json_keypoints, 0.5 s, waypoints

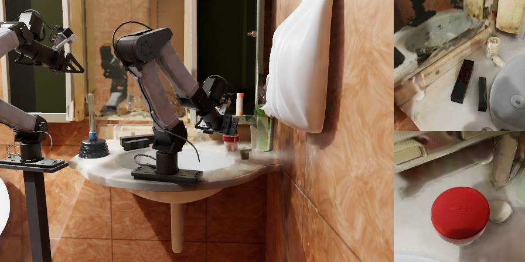R 293 -337 84, 82 -17 -55, -21 -98 -1, 88. L 166 157 303, 77 -48 -43, -53 -85 -1, 59. Camera -885 -560 331, 95 26 -20, 26 -96 0
{"right": {"points": [194.2, -316.6, 149.9, 304.0, -283.9, 85.1, 281.2, -389.7, 83.5]}, "left": {"points": [73.9, 214.4, 355.2, 144.7, 123.7, 302.9, 187.0, 190.7, 303.9]}}

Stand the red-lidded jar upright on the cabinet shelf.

{"right": {"points": [245.5, -329.9, 119.8, 357.1, -298.7, 56.8, 333.2, -405.6, 56.6]}, "left": {"points": [74.0, 214.4, 355.3, 144.6, 123.4, 303.1, 187.2, 191.0, 304.0]}}
